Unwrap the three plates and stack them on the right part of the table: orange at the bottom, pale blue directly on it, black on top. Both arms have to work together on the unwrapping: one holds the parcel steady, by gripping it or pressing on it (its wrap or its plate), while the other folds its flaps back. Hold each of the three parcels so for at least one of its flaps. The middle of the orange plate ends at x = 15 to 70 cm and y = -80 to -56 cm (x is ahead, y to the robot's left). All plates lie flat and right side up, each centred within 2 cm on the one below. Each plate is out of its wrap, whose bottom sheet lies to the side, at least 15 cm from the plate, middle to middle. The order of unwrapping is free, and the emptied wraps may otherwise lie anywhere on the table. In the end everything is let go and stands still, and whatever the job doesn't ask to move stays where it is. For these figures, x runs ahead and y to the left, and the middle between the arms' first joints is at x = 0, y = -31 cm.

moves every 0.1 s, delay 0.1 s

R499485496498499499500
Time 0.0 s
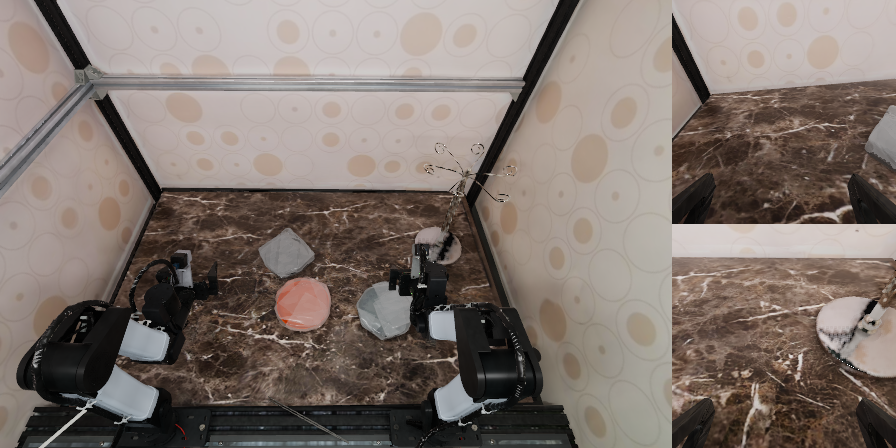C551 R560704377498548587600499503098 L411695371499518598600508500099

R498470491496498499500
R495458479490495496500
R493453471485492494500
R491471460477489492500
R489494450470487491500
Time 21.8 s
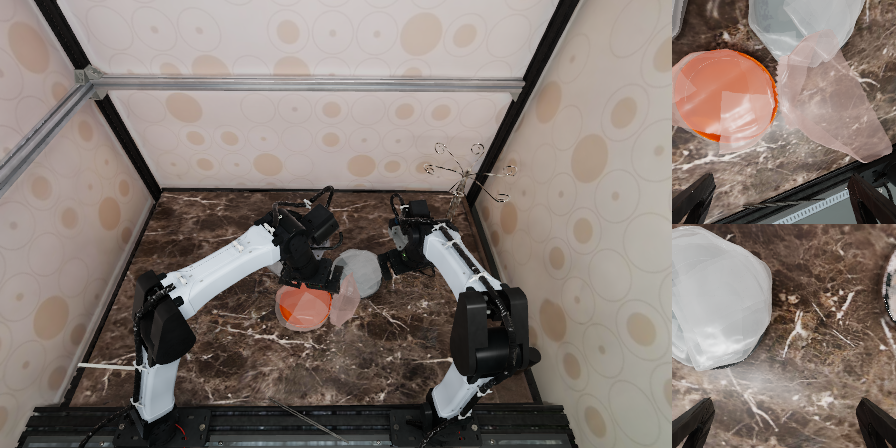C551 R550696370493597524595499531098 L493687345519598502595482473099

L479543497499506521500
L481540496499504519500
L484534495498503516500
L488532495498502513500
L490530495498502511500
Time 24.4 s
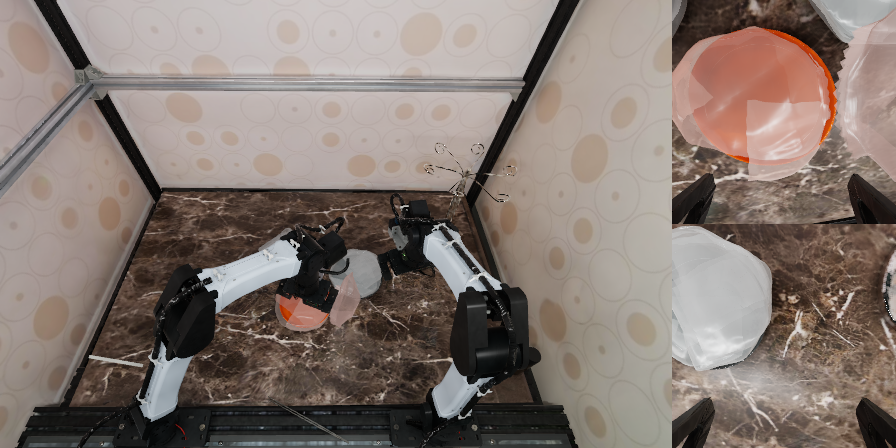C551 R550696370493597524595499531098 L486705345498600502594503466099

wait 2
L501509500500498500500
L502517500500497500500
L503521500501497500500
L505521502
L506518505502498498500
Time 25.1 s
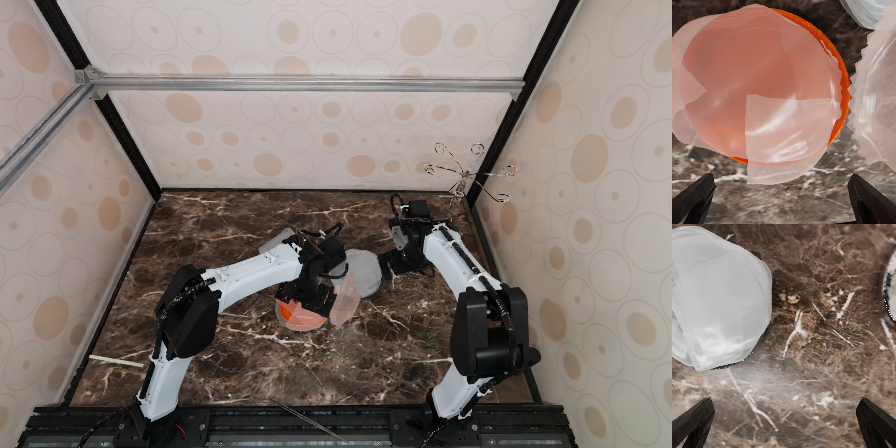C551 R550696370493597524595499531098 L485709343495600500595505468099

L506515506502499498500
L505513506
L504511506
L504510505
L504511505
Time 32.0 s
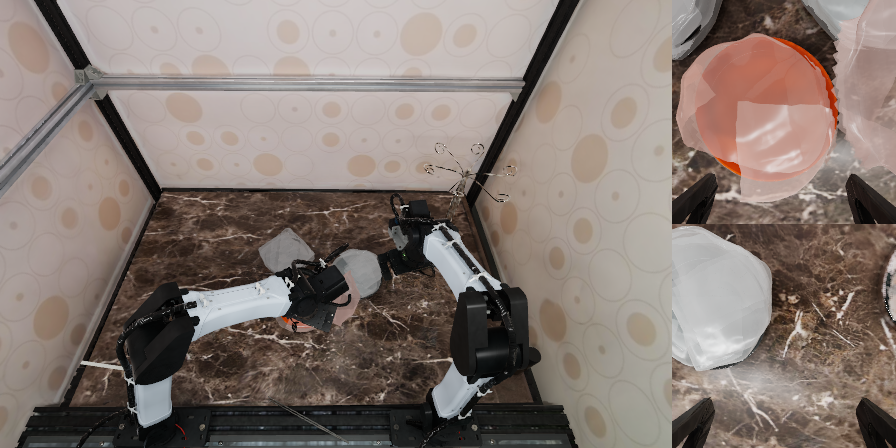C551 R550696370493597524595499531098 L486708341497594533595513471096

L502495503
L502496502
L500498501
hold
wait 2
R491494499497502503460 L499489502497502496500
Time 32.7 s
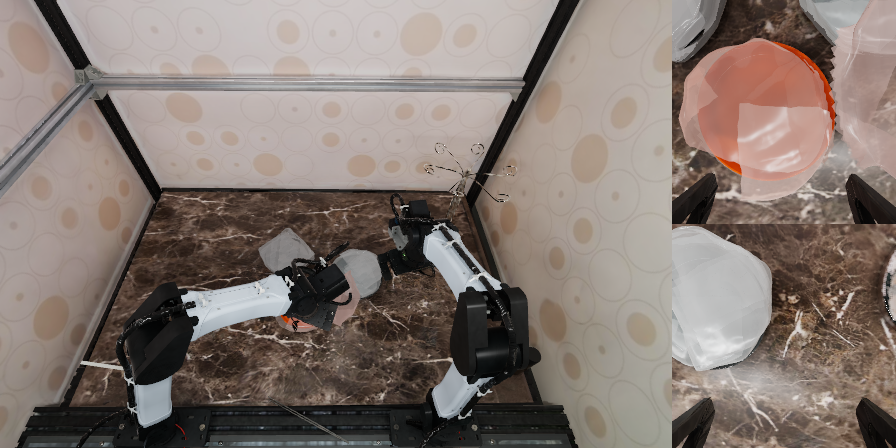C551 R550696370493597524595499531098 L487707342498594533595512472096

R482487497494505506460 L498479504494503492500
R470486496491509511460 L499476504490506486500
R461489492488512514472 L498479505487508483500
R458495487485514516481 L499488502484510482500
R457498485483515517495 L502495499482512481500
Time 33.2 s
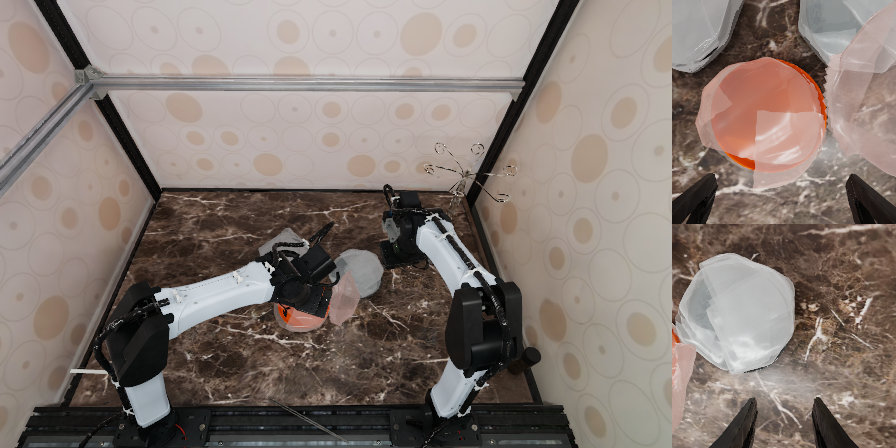C551 R540691371485597519597510523032 L484698346513596527596495471096

R457498486483516517500 L504498497482513480500
R457497487483517517500 L505498497482514479500
R459497488484516517500 L506496496483514478500
R463498489485514515500 L508496496484514478500
R473498491488511512500 L509497494487512482500
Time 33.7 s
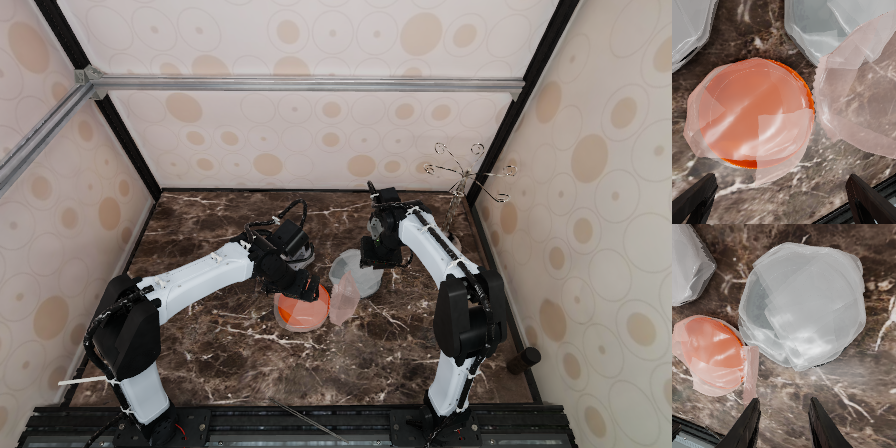C551 R526691368471595508596529505032 L482696348532594509590472468096

R483498494492508508500 L509498495487512481500
R491498496495505505500 L508499497486512480500
R495498497497503503500 L506501500484512478500
R496499497498501502500 L505503501482513478500
R496499498 L506504498481513477500
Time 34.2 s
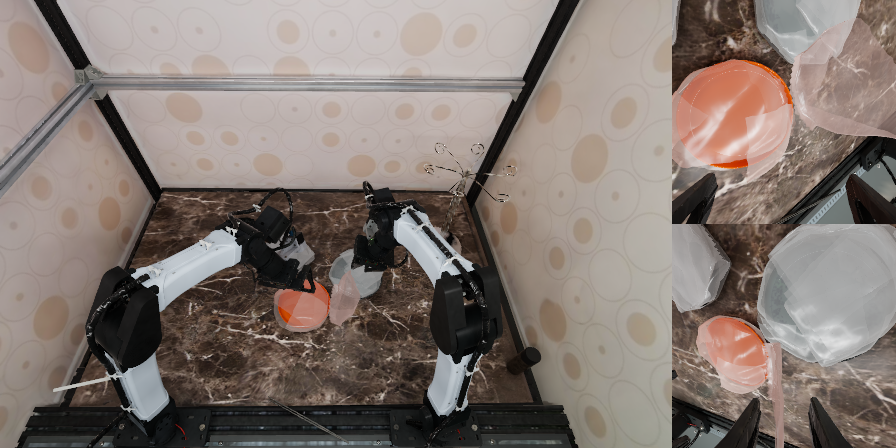C551 R521691366465594504594535495032 L481694351551586493580450466096

R497499498 L506502496481513476500
R497499498 L506501493486511480500
R498499498 L505500493486510480500
L505498495485510478500
L505499497487508481500
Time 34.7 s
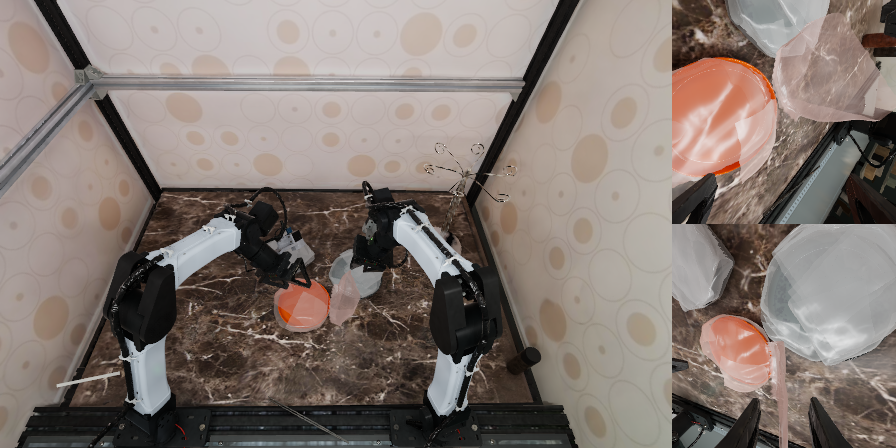C551 R520691366464593503593537494032 L481693352566570474563429469096

L503501498485508480500
L502499495484509479500
L503499496487507481500
L502500494489504486500
L503499491492502490500
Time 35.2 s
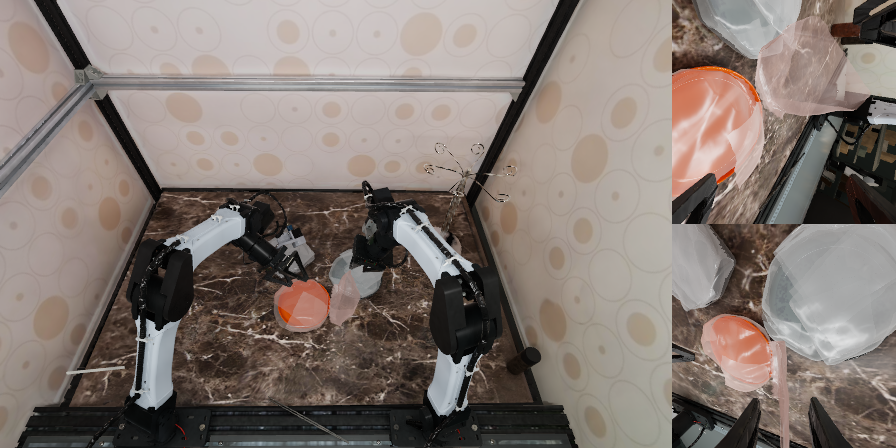C551 R520691366464593503593537494032 L481694354573557462550418473096

L505498494493501491500
L505500496494500492500
L504501497494500493500
L503503498495500495500
L502502499496499496500
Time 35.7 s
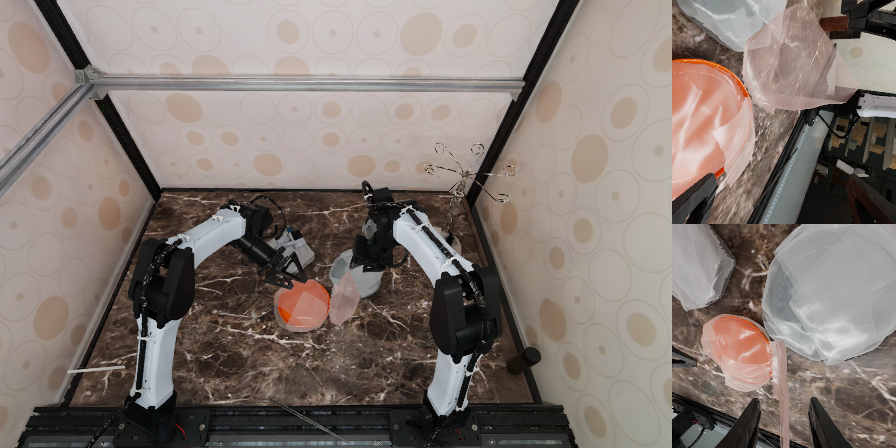C551 R520691366464593503593537494032 L481693352575551459545414475096

L501500500498499498500
hold
hold
hold
hold
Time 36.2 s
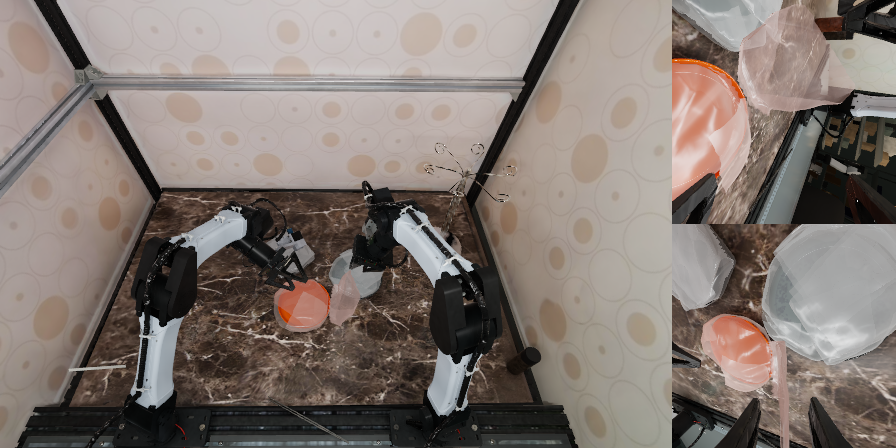C551 R520691366464593503593537494032 L482693352577548458542412478096

R497506500499501500500
R494511500
R493515499
R494514499500501501500
R497515498
R498514499
R497513500
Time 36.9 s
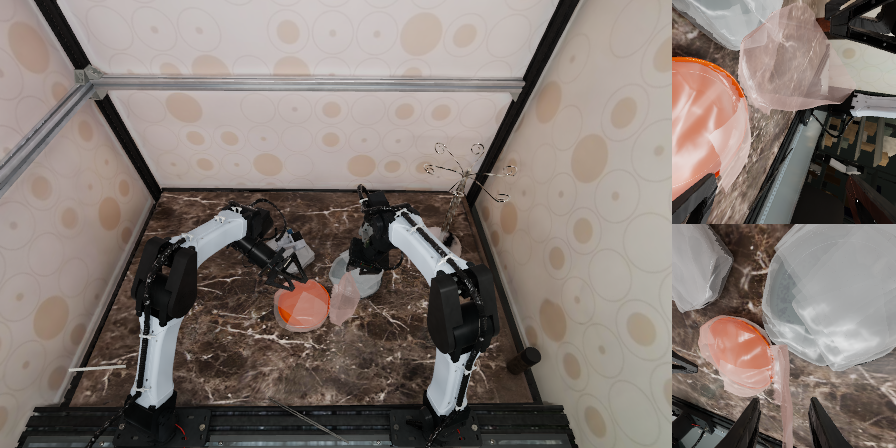C551 R518695366463593503593537494032 L482693352577548458542412478096

R496513500
R496513499
R497514498
R499511497499501500495
R500509497499501500495
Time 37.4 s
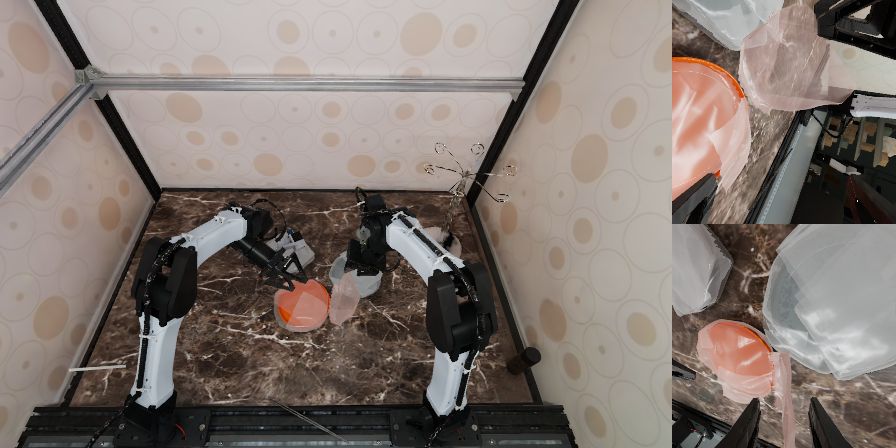C551 R516697366463593504593537494031 L482693352577548458543412478096

R501507497499501500490
R501506497499500500490
R501506497499500499490
R501506497499500499490
R501506497499500500491
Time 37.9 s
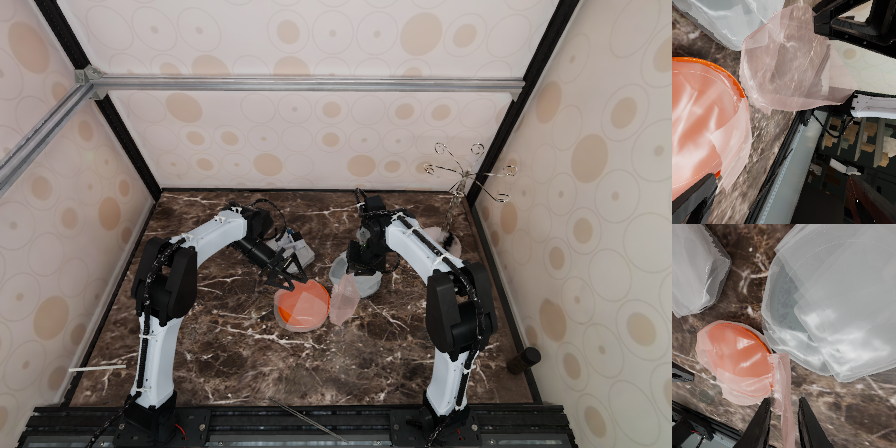C551 R516698366463593503593537493016 L482694352577548458543412478096

R501504498499500500493
R500502500500500500495
R500499501500500500495
hold
hold
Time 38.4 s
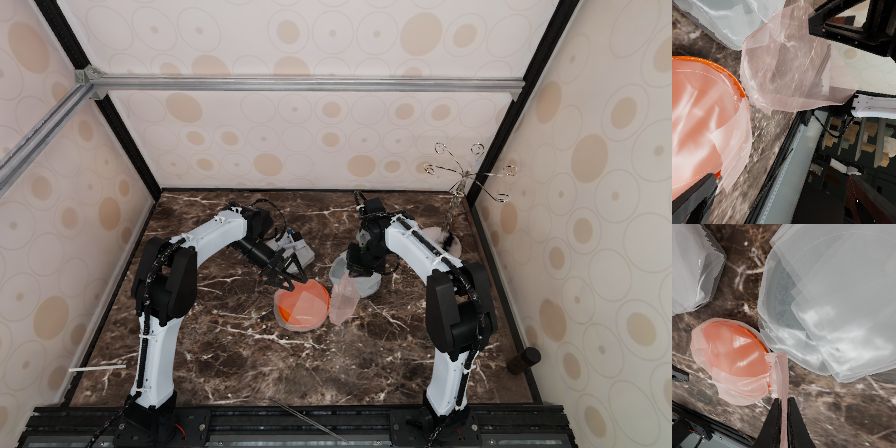C551 R517699365463593503593537493003 L482694352577548458543412478096

hold
R500500501500500500505
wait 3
L501507500
L501514501
L501519501500501499500
L502515502
L502517502
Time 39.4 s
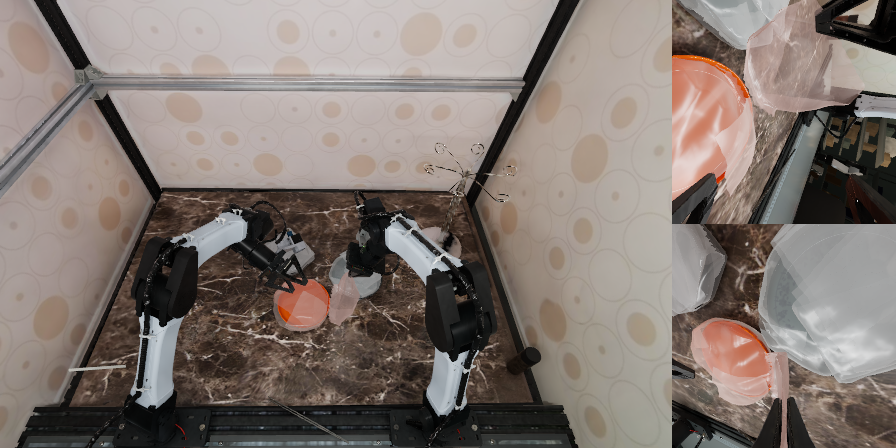C551 R516699366463593502593537493002 L482696352577548458543412477096

L502520501
L501522500
L501523500
L501522501
L502522501
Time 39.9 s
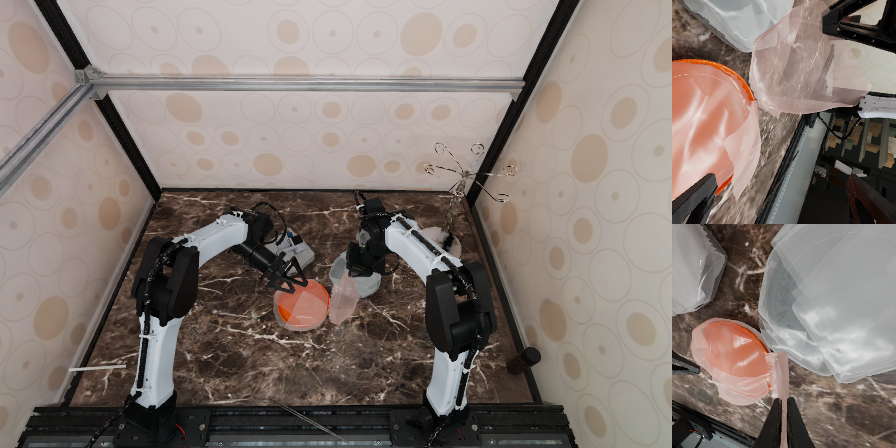C551 R516699366463593502593537493002 L482698352577548459542413476096

L501522501
L501520500
L501518500
L501516499
L501515499
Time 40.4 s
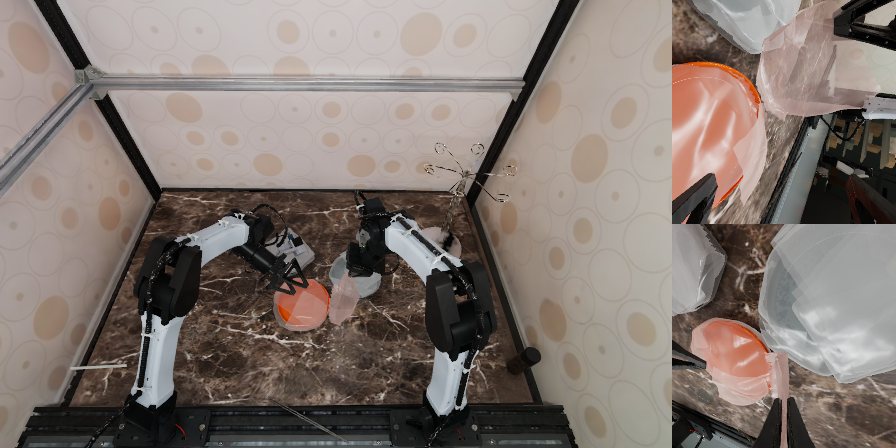C551 R516699366463593502593537493002 L482700353577548459542413476096

L501514499
L501514499
L501511499
L501506500
hold
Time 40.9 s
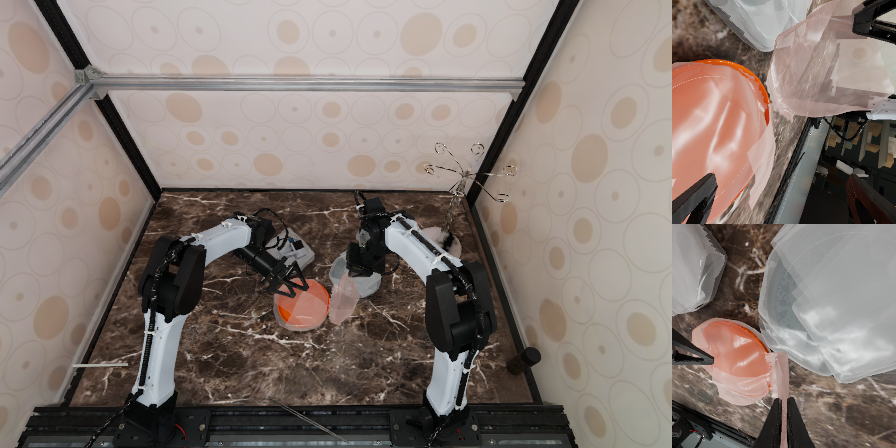C551 R516699366463593502593537493002 L482704352577548457543412478096

hold
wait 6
L501498500
hold
L507499497
L512499494
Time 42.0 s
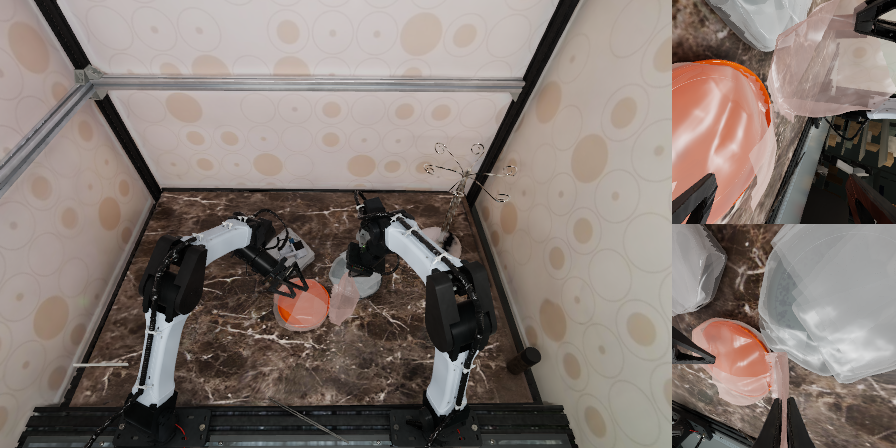C551 R516699366463593502592537493002 L482704352577548457542412478096

L520499489
L527498483
L521494486
L512490493
L502484497502498502500
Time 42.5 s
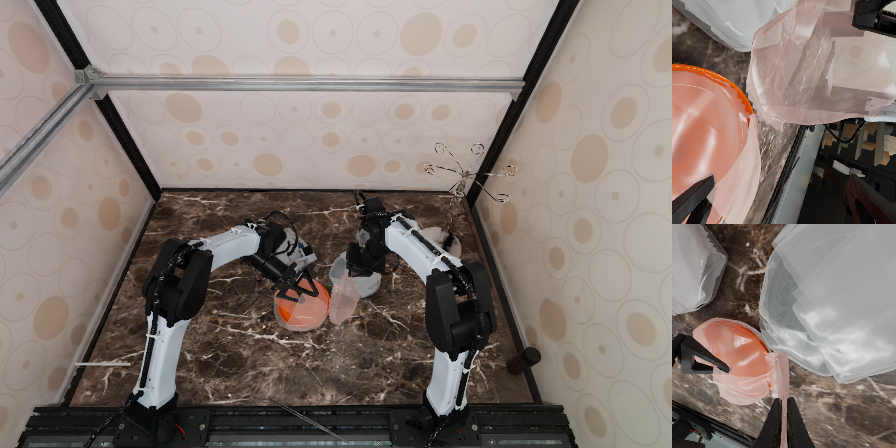C551 R516699366463593503593537493002 L490704348577546455540411479096

L497477495502498502500
L497469487503498502500
L497464481503499502500
L498463470
L501464462
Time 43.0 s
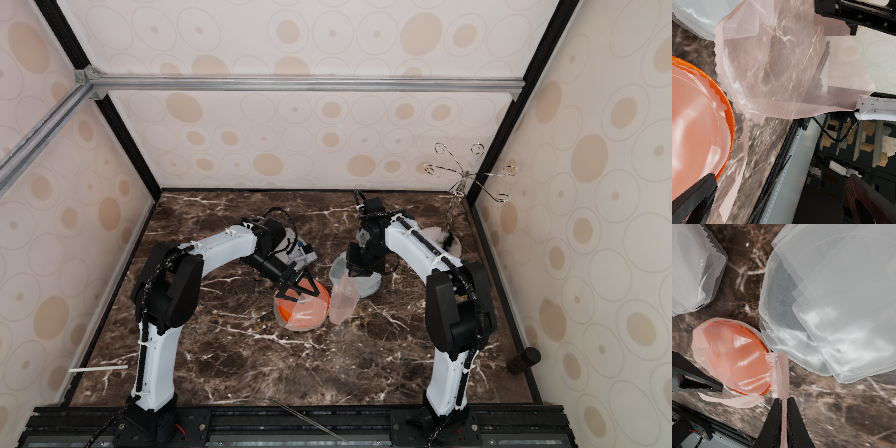C551 R516699366463593503593537493002 L489697345578546457541411479096

L501474455
L501482455
L500491469
L501500472502497501500
L502507471503497501500
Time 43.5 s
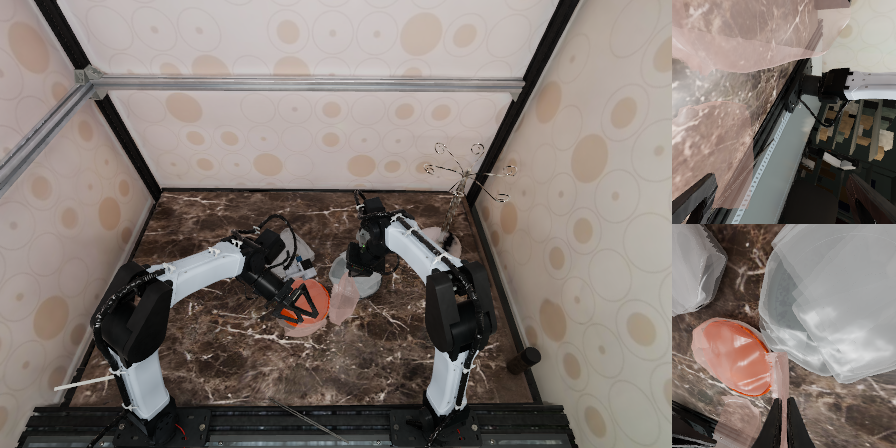C551 R516699366463593503593537493002 L489689327576546455542411480096

L501507474503498501500
L503510476505498500500
L504516480506497499500
L502517484505497500500
L504521487506497500500
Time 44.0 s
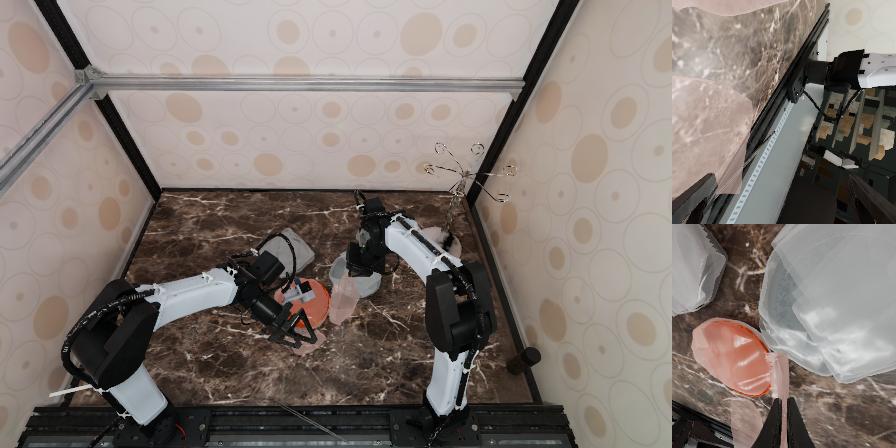C551 R516699366463593503593537493002 L488696312575546453543411483096

L506524494507497498500
L504527495507497498500
L505526499507497499500
L506509507507497499500
L505495509506498499500
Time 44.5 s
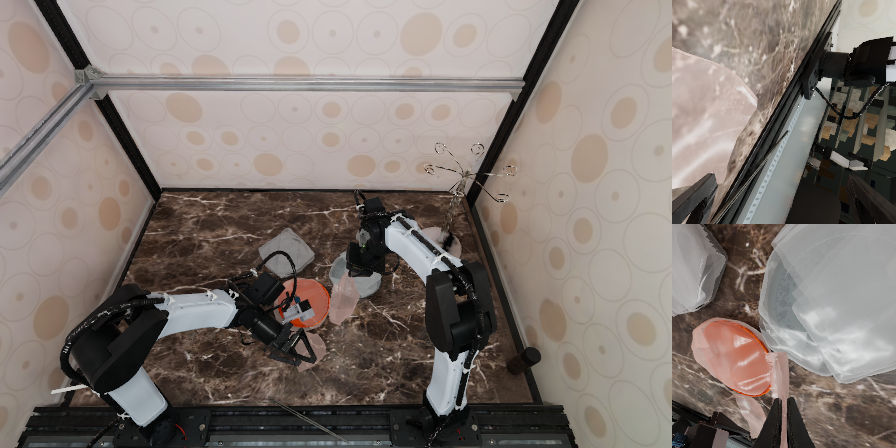C551 R516699366463593503593537493002 L489705308576546454542411482096

L501478511505498500500
L498466512505498500500
L497470510505498500500
L496480506505499500500
L495493502503499501500
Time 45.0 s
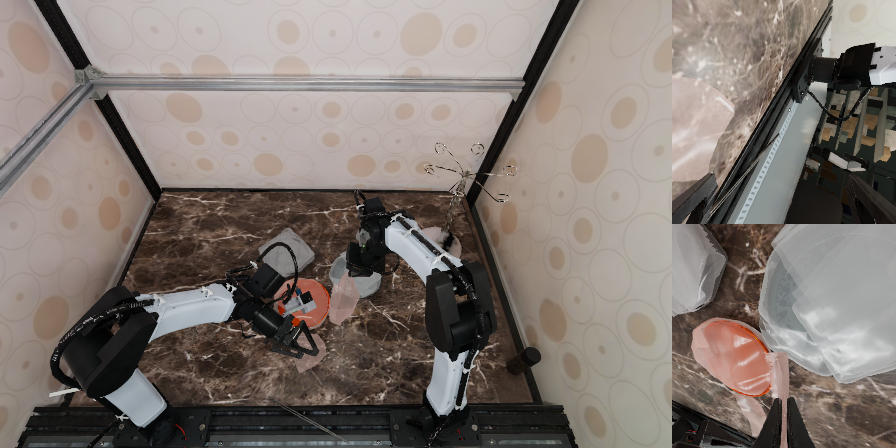C551 R516699366463593503593537493002 L490697310577546456541411480096

L497497502503499501500
L498497504504499500500
L499496504504499500500
L499496505504499500500
L500497504504499500500
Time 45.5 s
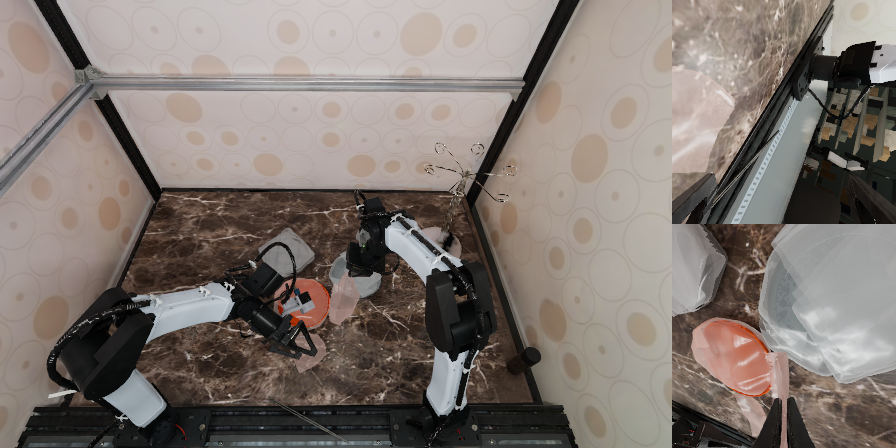C551 R516699366463593503593537493002 L489697310576546455543412481096

L500498503503499500500
L501499502
hold
hold
hold
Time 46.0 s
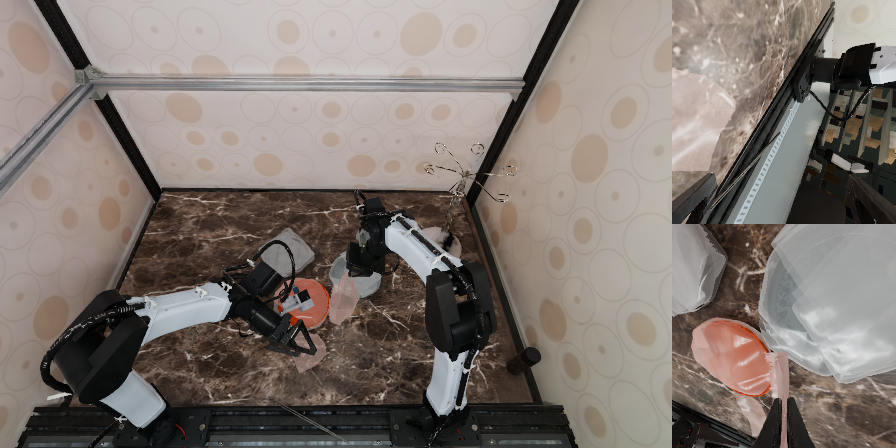C551 R516699366463593503593537493002 L489697311576548457543412478096

L499500507500492500500
L497500514499485501500
L494501518499478502500
L494502521498475503500
L496503522497473503500
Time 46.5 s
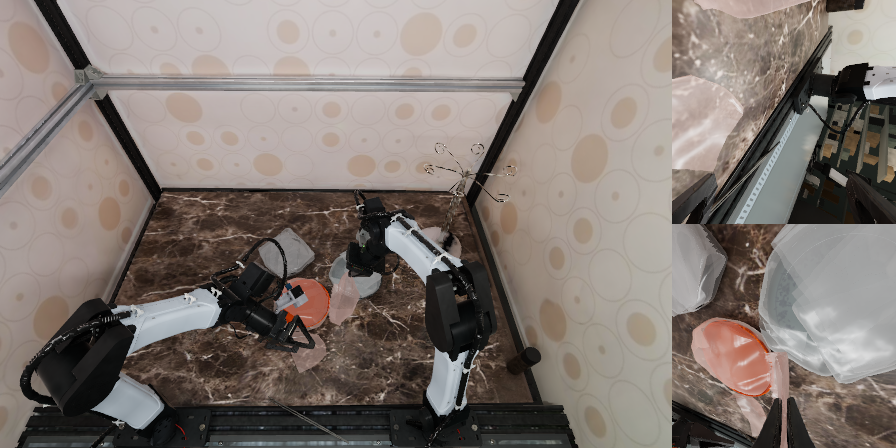C551 R516699366463593503593537493002 L487696314581549468546413483096

L497503525497473503500
L496503526497472503500
L495503527497471503500
L494503527497471503500
L494503527498471503500
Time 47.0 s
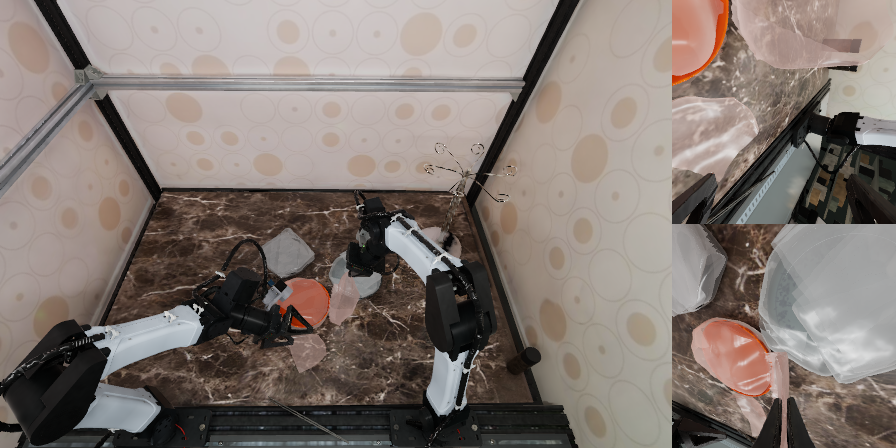C551 R516699366463593503593537493002 L485696322585552497553415502096

L494504526498471503500
L493504525498471503500
L493504524498471502500
L493504524498471502500
L492505524498471502500
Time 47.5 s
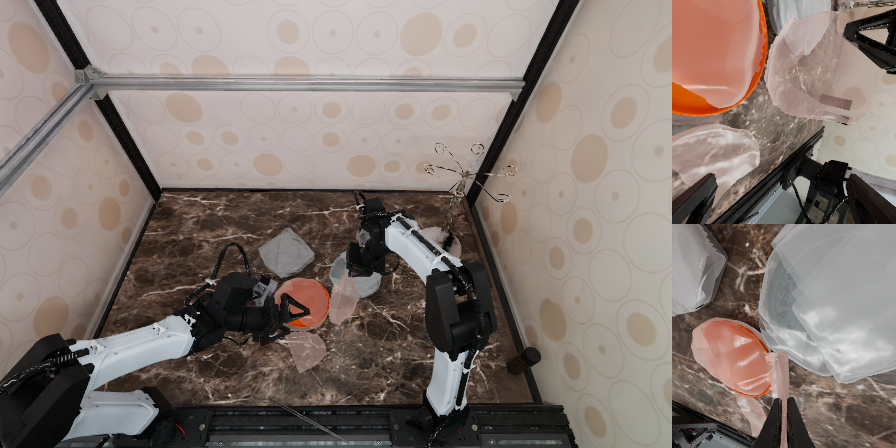C551 R516699366463593503593537493002 L483696330580556522553417519096

L491505524498471502500
L490505524499470502500
L489505524499470503500
L489504523499471502500
L489503522499474502500
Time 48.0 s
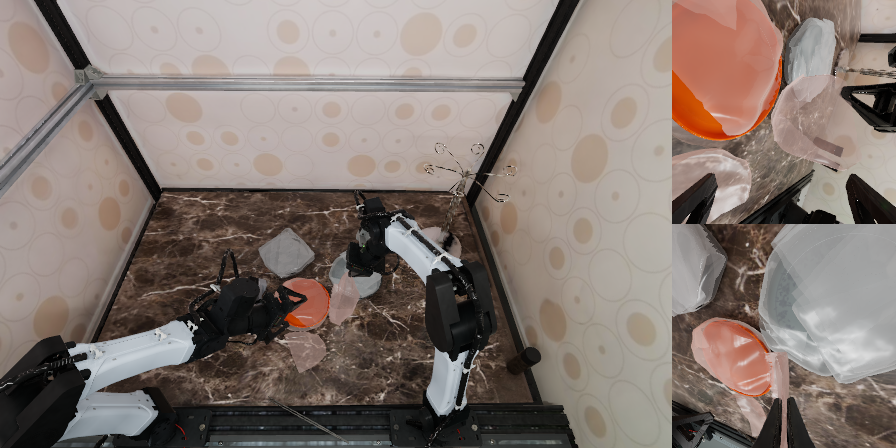C551 R516699366463593503593537493002 L481697338565560546546420538096

L492502521500477501500
L495502516500483501500
L496503513500486501500
L496503512499486501500
L496504513499486502500
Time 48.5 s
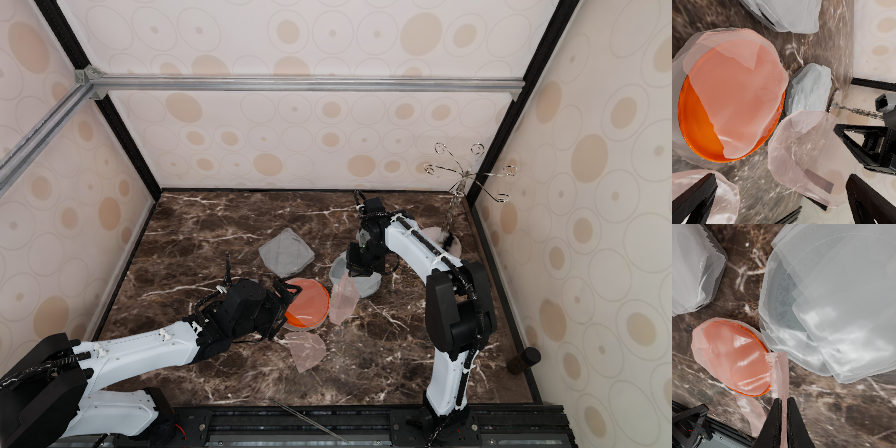C551 R516699366463593503593537493002 L479697343555560558539420546096

L496504512499485502500
L496506509499488502500
L496507505499491502500
L497507503499494502500
L498506502499496502500
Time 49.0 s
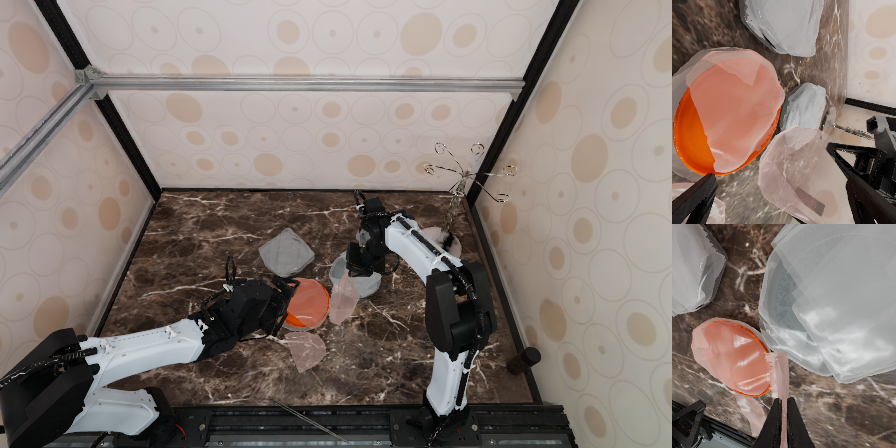C551 R516699366463593503593537493002 L478697346547560564534420550096

L499506501499497502500
L500506501499498502500
L500505500
L500503500
hold
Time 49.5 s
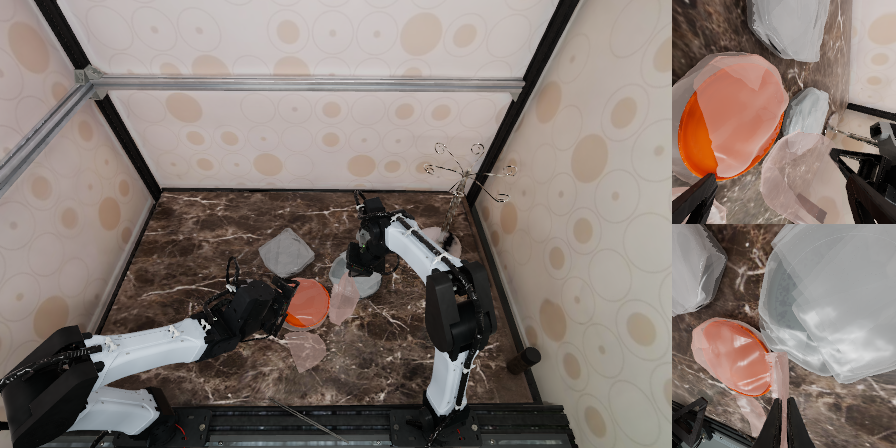C551 R516699366463593503593537493002 L477698346545562565533421552096

hold
hold
hold
L501508501
L502515502
L503519502
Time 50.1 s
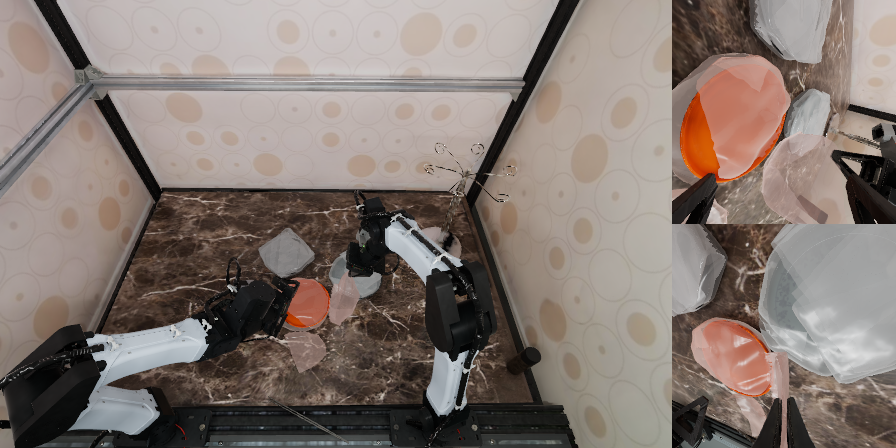C551 R516699366463593503593537493002 L478700347544563564534422553096

L502513501
L500511500
L499510499
L499512499
L498513498
